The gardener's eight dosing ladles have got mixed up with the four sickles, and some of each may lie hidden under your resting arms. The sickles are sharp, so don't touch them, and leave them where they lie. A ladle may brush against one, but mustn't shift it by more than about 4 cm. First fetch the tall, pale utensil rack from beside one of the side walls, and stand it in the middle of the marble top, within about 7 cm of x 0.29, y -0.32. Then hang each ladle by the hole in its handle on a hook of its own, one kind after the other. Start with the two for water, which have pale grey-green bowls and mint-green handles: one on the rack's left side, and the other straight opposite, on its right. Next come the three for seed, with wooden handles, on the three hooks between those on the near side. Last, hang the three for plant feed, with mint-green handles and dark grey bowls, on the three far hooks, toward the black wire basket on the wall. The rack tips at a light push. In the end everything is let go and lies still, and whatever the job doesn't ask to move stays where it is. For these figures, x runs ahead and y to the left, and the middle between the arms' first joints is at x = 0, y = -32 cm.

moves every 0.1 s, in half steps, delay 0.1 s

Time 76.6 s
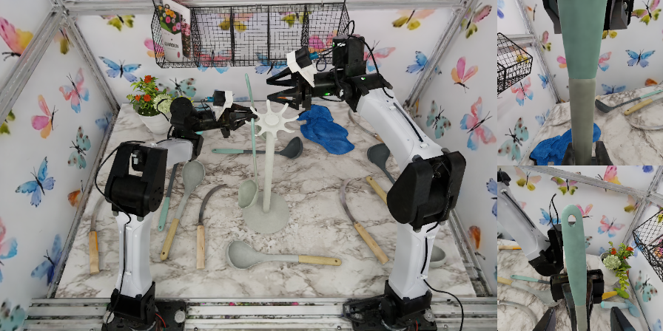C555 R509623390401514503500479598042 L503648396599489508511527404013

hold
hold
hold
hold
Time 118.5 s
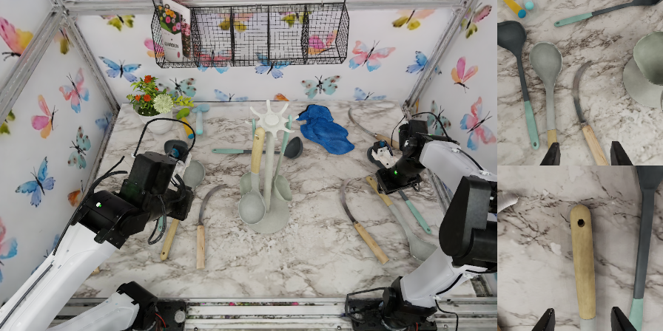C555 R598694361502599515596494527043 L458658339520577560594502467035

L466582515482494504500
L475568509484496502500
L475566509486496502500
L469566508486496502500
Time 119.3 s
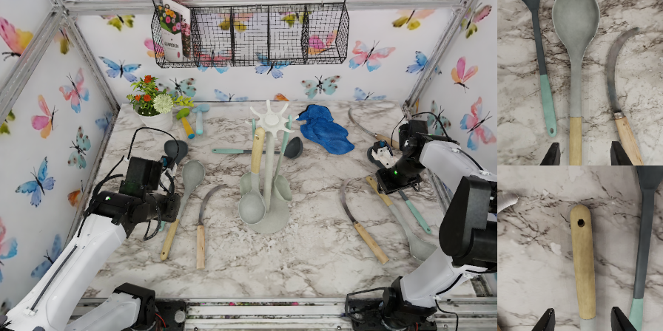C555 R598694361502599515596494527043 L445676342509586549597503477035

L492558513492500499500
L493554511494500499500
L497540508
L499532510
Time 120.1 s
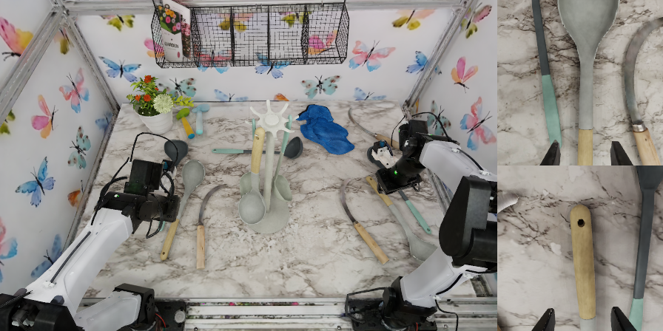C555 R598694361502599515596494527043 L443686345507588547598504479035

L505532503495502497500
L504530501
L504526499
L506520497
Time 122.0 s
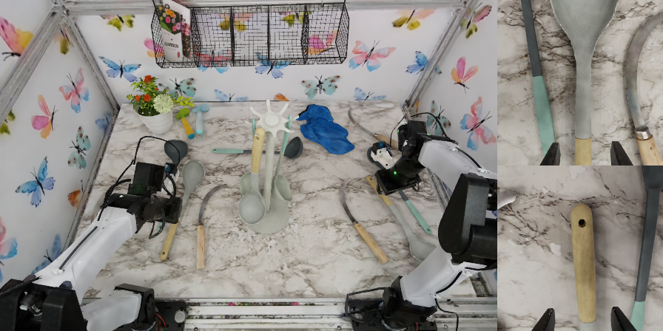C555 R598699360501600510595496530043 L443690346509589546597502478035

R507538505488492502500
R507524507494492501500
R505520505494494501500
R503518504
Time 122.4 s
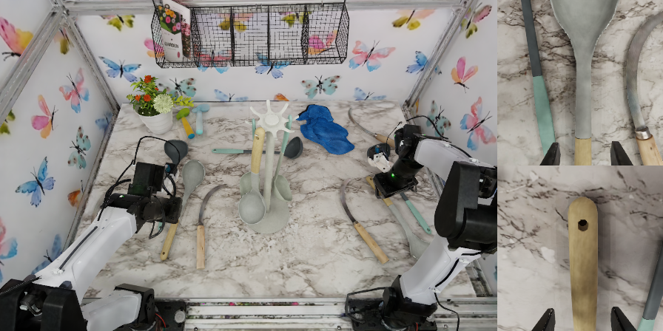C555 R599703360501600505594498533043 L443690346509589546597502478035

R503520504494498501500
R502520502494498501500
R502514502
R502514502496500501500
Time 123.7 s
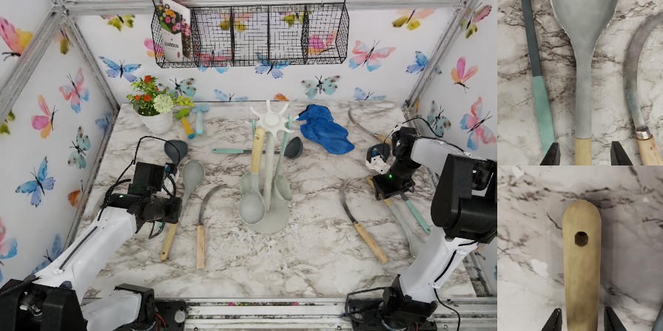C555 R599707361500600500594500533026 L443690346509589546597502478035

R500504500498498500467
R500502500500498500481
R500502500500500500480
R500502500500500500480
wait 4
R498492500
R498482500
R494464501
R492448501502500500490
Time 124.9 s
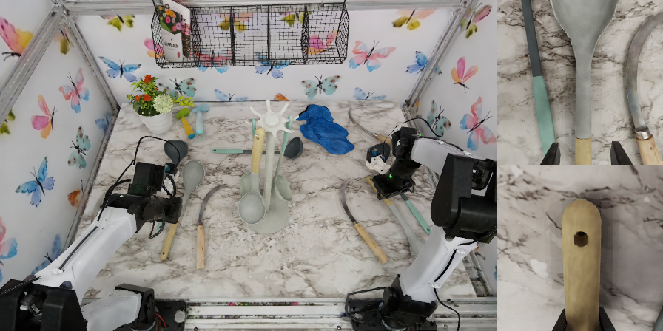C555 R600706362500600500594500533020 L443690346509589546597502478035

R477424497506502499490
R462406491508504499490
R433380485516506498490
R413366482524510497490
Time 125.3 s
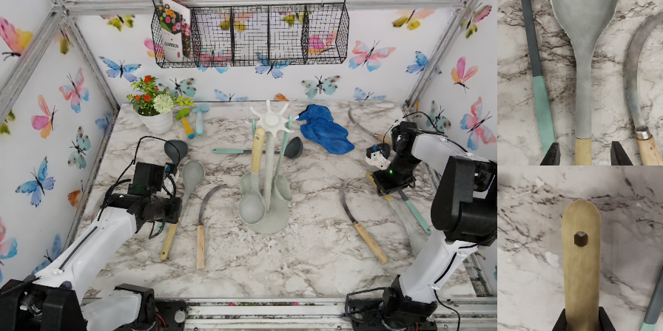C555 R595699362500600503594499534020 L443690346509589546597502478035

R401368471530514498490
R398376463530516498490
R403386453530518500490
R408396446531520502490
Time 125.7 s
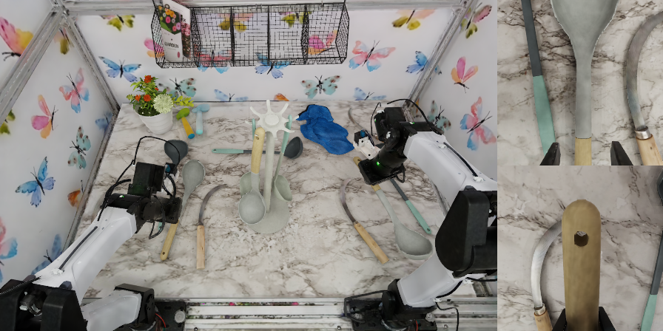C555 R575677359501597523594491533020 L443690346509589546597502478035

R416396443533520504490
R423394442535520505490
R427392439537520507490
R431388441540520509490
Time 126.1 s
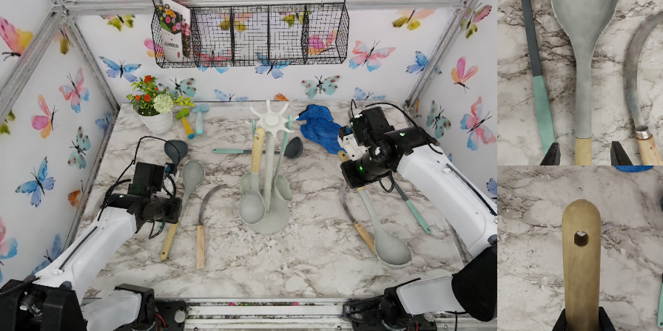C555 R560663350500593538594488531020 L443690346509589546597502478035

R433382440544520512490
R435376440549522516490
R439376438551522519490
R443378437552522523490
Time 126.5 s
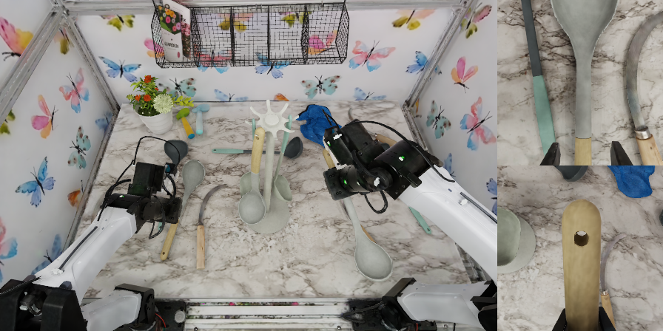C555 R544648339495583555595486529020 L443690346509589546597502478035

R445380439552522527490
R446378443553522531490
R445376449555524533490
R442378457555526535490
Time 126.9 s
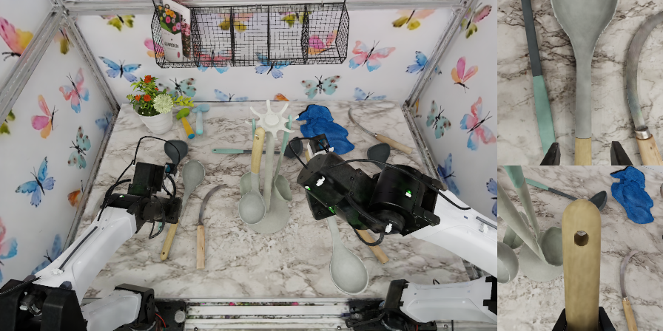C555 R531635329487570570595490528020 L443690346509589546597502478035

R431386467555526533490
R426392474555526531490
R445414493548526528490
R469436508540522525490
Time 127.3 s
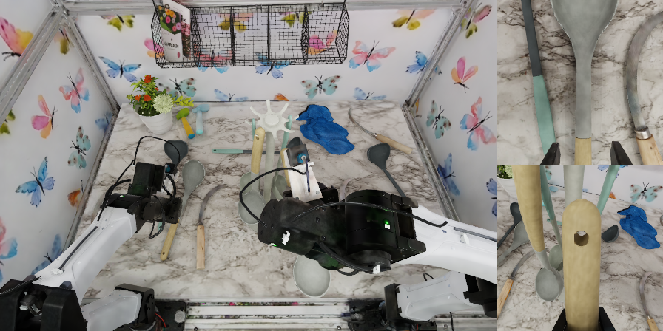C555 R513623321484551585597494523020 L443690346509589546597502478035

R492452517531518522490
R496454517525514523490
R494462513523512519490
R497472510518510516490
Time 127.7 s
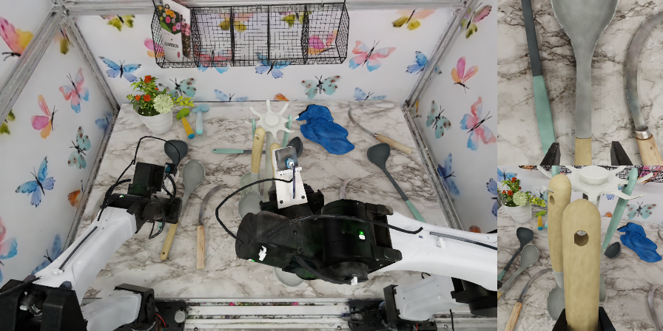C555 R511620323485543589598497518020 L443690346509589546597502478035

R500480514514508512490
R504484516512506511490
R507486519512506511490
R509486519511506509490
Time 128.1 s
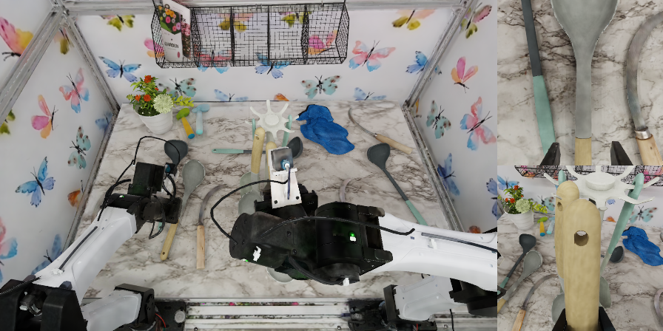C555 R509622324485541590598498518020 L443690346509589546597502478035

R512480516512506511490
R515470510510506513490
R517468506510504513490
R519466506510504513490
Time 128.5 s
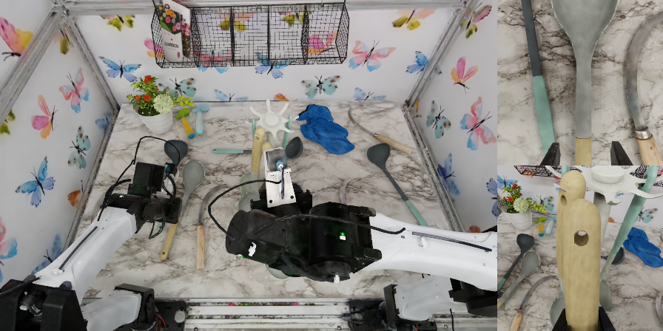C555 R508623326485540590598497518020 L443690346509589546597502478035

R521468505510506513490
R523468505510506511490
R521470505508506511490
R515478504505504507490
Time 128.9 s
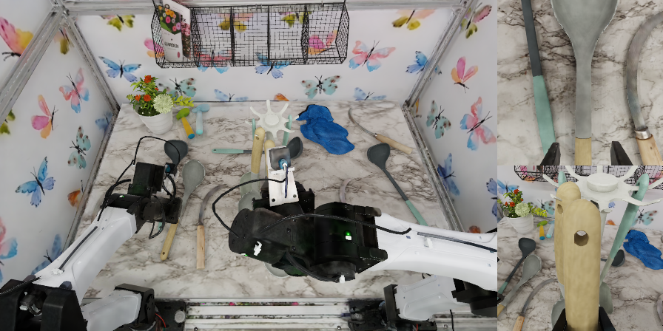C555 R510619326484537592599501516020 L443690346509589546597502478035

R506492503
hold
R496504499
R496504499
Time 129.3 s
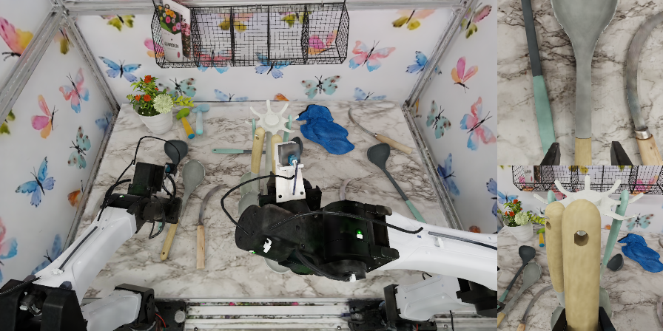C555 R511619326485536592599502515020 L443690346509589546597502478035

R498504498
R498504498
R498504498
R498504498
R498502498
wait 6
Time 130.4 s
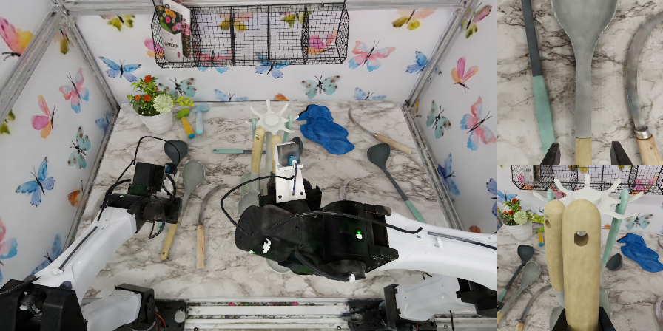C555 R511619326485536592599501515020 L443690346509589546597502478035

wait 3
R501498508500502502490
R502498514500506502490
R502502516500506500490
R500504516500506500490
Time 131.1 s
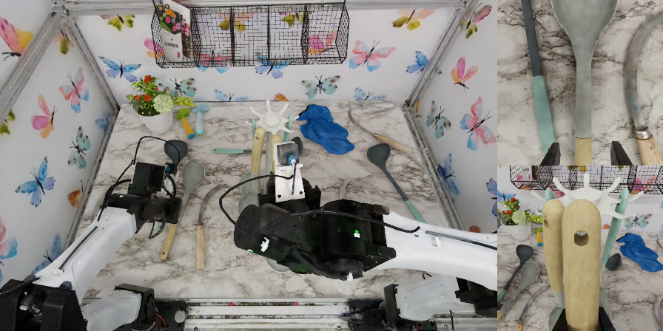C555 R511619328487536592599501513020 L443690346509589546597502478035

R501504510
R501500506
hold
hold
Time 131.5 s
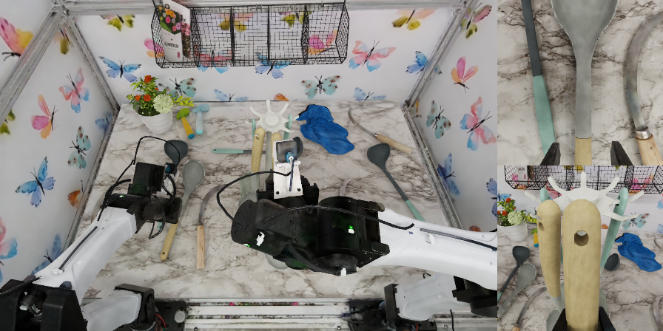C555 R511620329489536593599500512020 L443690346509589546597502478035

R499500506
R499502508500502500490
R499504508
R497506506500502498490
R497506506
R497506506500502498490
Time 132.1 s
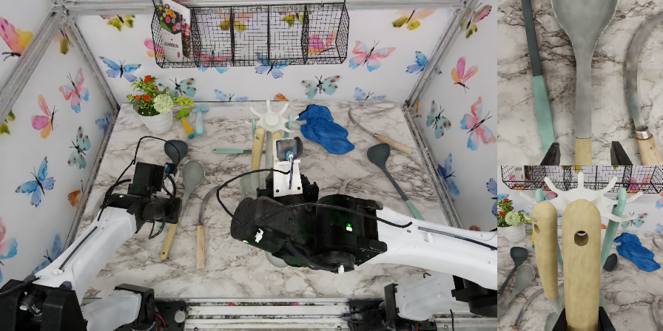C555 R511621330490536593599499511020 L443690346509589546597502478035

R499506508500504498490
R497506510
R500508512499504496490
R502506514
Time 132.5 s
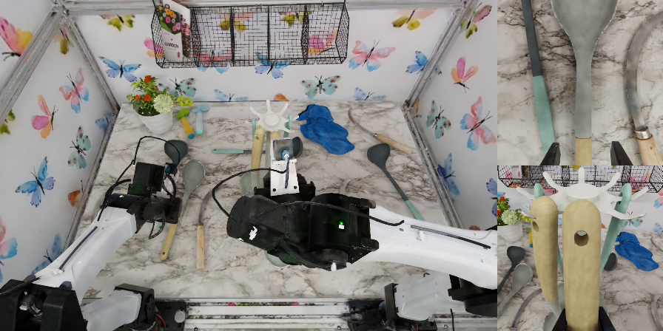C555 R511622331492537593600498509020 L443690346509589546597502478035

R501510508499502496490
R501512504499502494490
R498512500
R500510500
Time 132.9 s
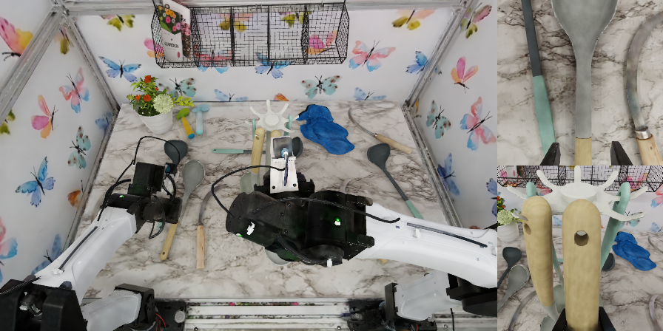C555 R511623332494537593600497508020 L443690346509589546597502478035

R502506500
R502504500
R502504500
R502504500
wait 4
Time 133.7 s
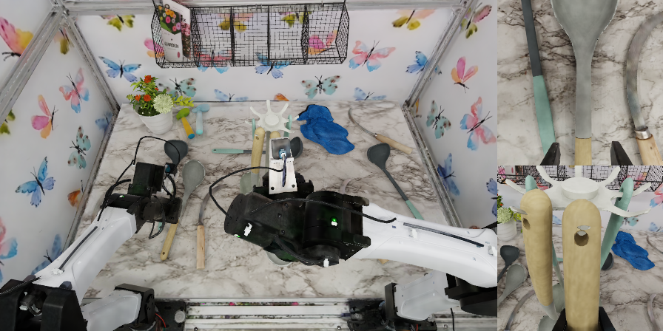C555 R511623332494537593600496508020 L443690346509589546597502478035

hold
R500502500500500500516
R500502500500500500516
R500502500500500500514
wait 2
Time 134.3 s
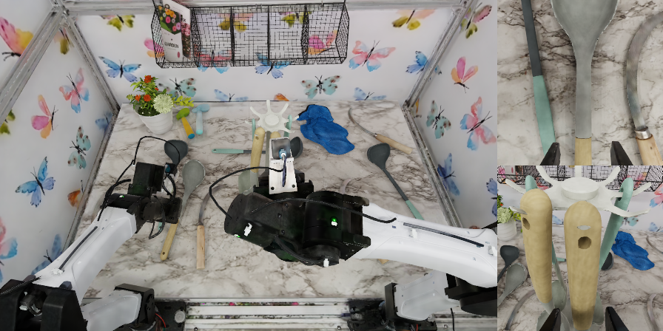C555 R511623332494537593600496508035 L443690346509589546597502478035

hold
hold
hold
R504492487500498500500
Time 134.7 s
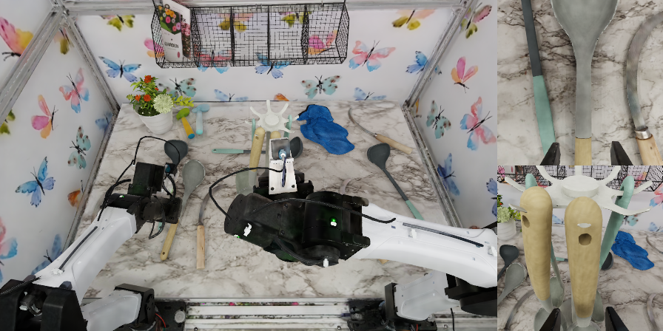C555 R511623332494537593600496508035 L443690346509589546597502478035

R510486472
R540476480498492498500
R566466493498486498500
R563466502498488500500
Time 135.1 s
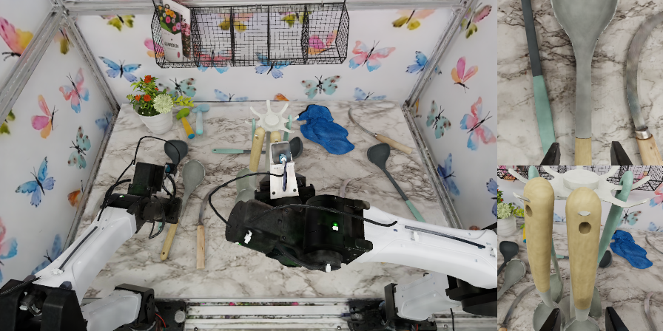C555 R514623330493538592599493510035 L443690346509589546597502478035

R563472518500480502500
R549484532502474500500
R545504552508466497510
R534492560514458502510
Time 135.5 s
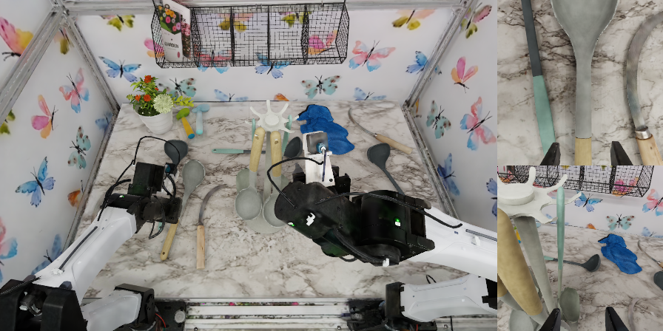C555 R529622336490538592599492514039 L443690346509589546597502478035

R503480540515460506506
R482476543521454507500
R471480552527450506500
R478490547523458505500
